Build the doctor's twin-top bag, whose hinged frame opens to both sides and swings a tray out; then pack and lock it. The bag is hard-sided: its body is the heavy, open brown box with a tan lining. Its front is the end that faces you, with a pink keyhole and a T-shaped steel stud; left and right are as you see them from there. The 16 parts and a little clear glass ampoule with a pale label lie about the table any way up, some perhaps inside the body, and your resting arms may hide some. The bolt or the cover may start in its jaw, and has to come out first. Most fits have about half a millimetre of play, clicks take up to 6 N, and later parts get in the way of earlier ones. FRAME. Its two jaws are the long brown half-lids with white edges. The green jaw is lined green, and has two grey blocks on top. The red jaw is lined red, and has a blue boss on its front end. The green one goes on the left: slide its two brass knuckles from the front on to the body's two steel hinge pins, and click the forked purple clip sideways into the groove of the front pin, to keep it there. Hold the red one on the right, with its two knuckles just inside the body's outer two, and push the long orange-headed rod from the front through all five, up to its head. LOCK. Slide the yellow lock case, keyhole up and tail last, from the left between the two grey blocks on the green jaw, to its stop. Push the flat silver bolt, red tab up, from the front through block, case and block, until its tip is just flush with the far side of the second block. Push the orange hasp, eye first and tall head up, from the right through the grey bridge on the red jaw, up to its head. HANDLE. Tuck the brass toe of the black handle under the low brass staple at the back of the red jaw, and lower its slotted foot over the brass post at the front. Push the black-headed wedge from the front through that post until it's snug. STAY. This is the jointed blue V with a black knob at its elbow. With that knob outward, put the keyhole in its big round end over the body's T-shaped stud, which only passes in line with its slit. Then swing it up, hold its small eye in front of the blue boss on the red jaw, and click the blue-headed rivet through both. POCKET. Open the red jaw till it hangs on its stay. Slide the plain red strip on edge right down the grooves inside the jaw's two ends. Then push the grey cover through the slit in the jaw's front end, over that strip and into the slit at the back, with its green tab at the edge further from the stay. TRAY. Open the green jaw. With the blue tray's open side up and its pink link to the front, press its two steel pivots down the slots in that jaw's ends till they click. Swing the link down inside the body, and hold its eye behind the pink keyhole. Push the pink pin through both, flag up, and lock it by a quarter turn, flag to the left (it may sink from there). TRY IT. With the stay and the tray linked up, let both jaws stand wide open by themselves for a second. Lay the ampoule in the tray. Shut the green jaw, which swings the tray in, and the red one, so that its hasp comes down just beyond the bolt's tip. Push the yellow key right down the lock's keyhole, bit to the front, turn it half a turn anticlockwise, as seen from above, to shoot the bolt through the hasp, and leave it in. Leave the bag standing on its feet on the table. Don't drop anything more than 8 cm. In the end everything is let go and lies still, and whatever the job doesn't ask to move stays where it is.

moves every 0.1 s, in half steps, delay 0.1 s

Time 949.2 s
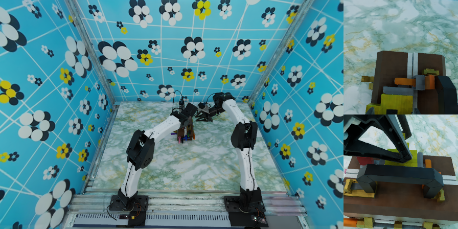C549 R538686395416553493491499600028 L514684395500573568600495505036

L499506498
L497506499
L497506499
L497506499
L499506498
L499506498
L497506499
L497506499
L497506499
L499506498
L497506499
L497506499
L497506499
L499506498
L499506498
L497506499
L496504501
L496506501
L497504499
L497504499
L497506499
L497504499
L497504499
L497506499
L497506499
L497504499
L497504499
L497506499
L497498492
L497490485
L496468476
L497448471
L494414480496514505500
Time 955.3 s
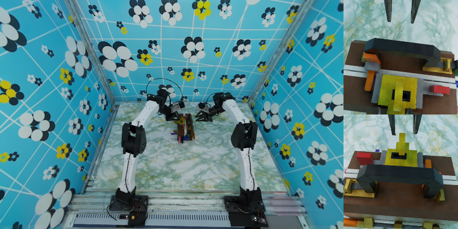C549 R538686395416553493491499600028 L510682395568573508511500401025

L502482496502504492500
L502484496502504492500
L502482496502504492500
L502482496502504492500
L502482496502504492500
L502484496502504492500
L502484496502504492500
L501484497502504492500
L501484497500502493500
L499486498500502493500
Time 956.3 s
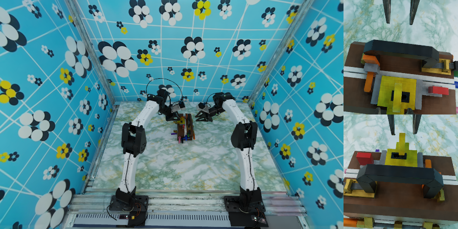C549 R538686395416553493491499600028 L510682395569572507511500401025

L499486498501502494500
L499486498501502494500
L501486497501502494500
L501486497501502494500
L499486498501502494500
L501486497501502494500
L503480498503508491500
L506476498504514488500
L512480497502514489500
L518496495499510491500
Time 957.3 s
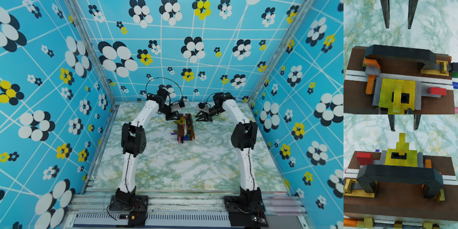C549 R538686395416553493491499600028 L511679395571570508508503400025

L518528491492506496500
L518544491490504499500
L517544493490504499500
L518542495490504499500
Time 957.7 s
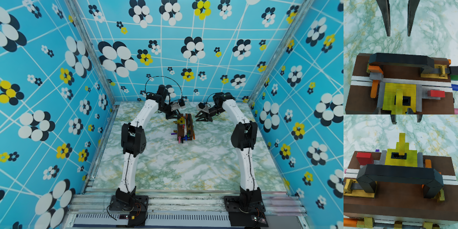C549 R538686395416553493491499600028 L511677395572569508506504400025

L521544496491502501500
L519542497491502501500
L517540496491502501500
L515542497491500501500
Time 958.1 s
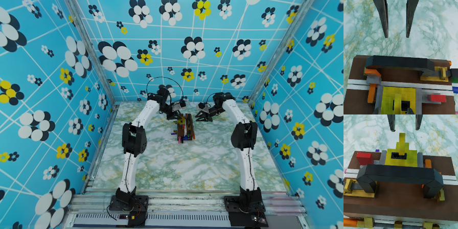C549 R538686395416553493491499600028 L513679395572569507506504400025

L512540497492500503500
L511538498492500503500
L509534496492500503500
L508532497492500503500
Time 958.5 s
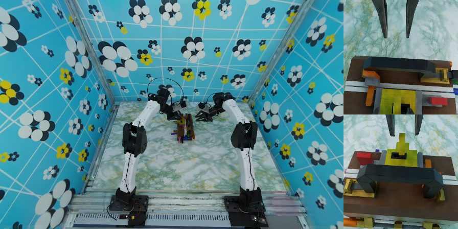C549 R538686395416553493491499600028 L514680395572569507506504400025

L508532497492500503500
L508532497492500503500
L508532497491500501500
L508532497491502501500
L508532497494502502500
L508532497494502502500
L508530497494502502500
L508530497494502502500
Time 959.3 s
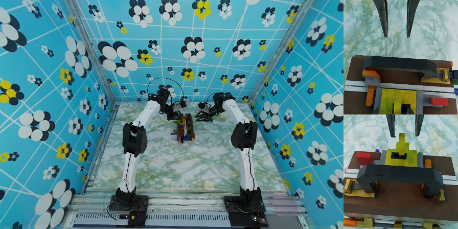C549 R538686395416553493491499600028 L513680395572569507506503400025

L508530497494502502500
L508530497493502500500
L508530497493502500500
L507528496494502502500
L507524496494502502500
L507520496
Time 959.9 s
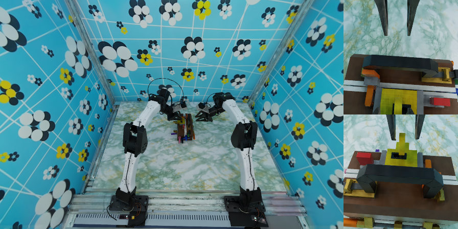C549 R538686395416553493491499600028 L514681395572569506506503400025

L507520496
L507520496
L507518496
L507518496
L507518496
L507518496
L505518497
L505518497
L505518497
L507518496
L507520496
L507520496
L507520496
L507520496
L507520496
L505518497
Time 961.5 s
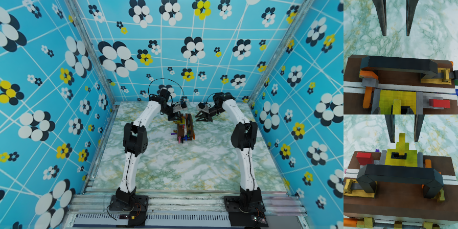C549 R538686395416553493491499600028 L514682395572569506506502400025

L502514499
L499508498
hold
hold
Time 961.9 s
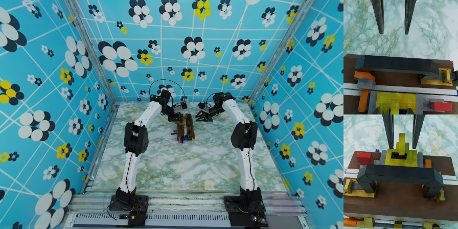C549 R538686395416553493491499600028 L515684395571570504505501400025

hold
hold
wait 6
L498498501500500500494
L498498501500500500494
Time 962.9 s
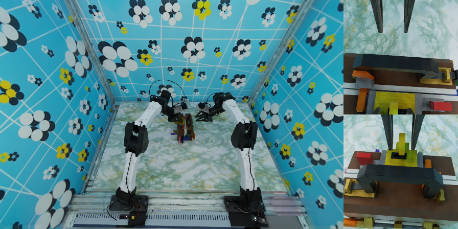C549 R538686395416553493491499600028 L515684395571570504505500400024

L500498500500500500488
L500498500500500500489
L500498500500500500492
L500498500500500500495
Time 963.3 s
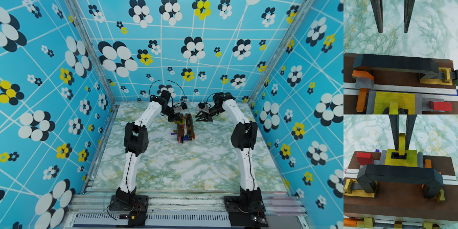C549 R538686395416553493491499600028 L515684395571570504505500400008

L500498500500500500495
L500498500500500500495
L500498500500500500495
L500498500500500500504
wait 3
L500500500500496500500
L501502502500492500500
L499502503500484500500
